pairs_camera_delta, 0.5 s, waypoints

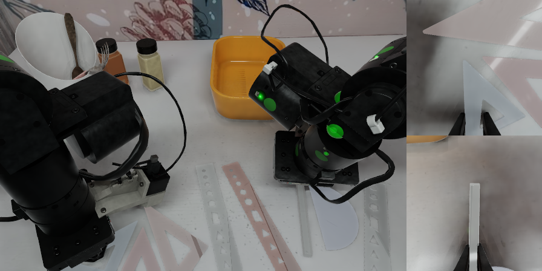R 154 53 427, 10 32 94, 99 7 -12, 10. L -145 143 350, 1 71 70, 54 59 -60, 18. Camera 360, -3 -70 -71

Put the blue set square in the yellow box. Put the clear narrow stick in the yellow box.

R: position x=-2 y=-20 z=-36 rotation rx=-2.5 ry=-1.3 rz=-0.2 grip=-10 | L: position x=+3 y=-31 z=-25 rotation rx=-1.6 ry=-0.7 rz=+0.8 grip=-18
